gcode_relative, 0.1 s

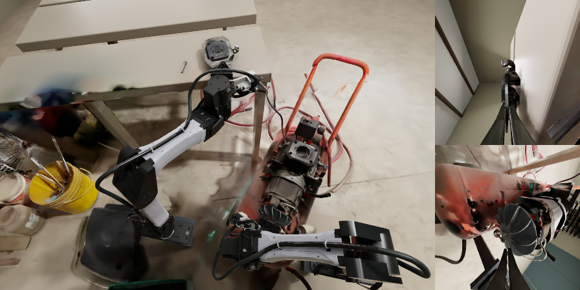R 73 -63 536, 59 -20 -79, 76 -22 62, 0. L 494 156 826, 99 16 2, 2 0 -100, 4. Camera -86 8 1343, 47 18 -87, 20 -98 -9

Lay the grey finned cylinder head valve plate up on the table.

T2 G91 G1 X0.1 Y0.3 Z-2.4 A0.0 B0.0 C0.0 S0.0
